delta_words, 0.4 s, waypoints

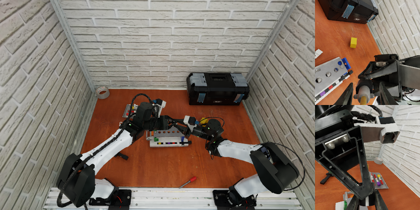R 92 663 417, -93 -4 36, 36 -25 90, 21. L 77 652 415, 84 41 35, 53 -72 -44, 39. Camera 895, 1 78 62, 100 -1 0

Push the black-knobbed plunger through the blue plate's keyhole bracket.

R down 1 tipaway 0 close 21 L left 57 up 7 near 16 tipnear 1 ccw 1 tipleft 4 open 1
